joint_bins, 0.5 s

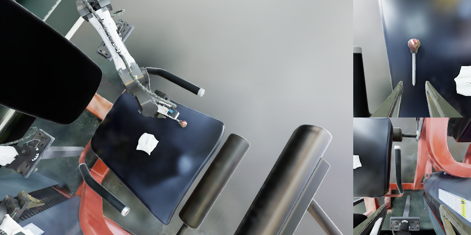R joints -12 77 98 -84 -5 -12, 275 -373 377, 45 -1 -89, 1 -100 2, 93. L joints -30 106 79 -32 -17 -24, 424 147 186, 57 2 -82, 0 -100 -2, 42. Camera 540 49 1072, -7 11 -99, 84 54 0

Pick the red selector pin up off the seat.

128 128 128 128 128 128 255 130 137 126 140 129 130 113
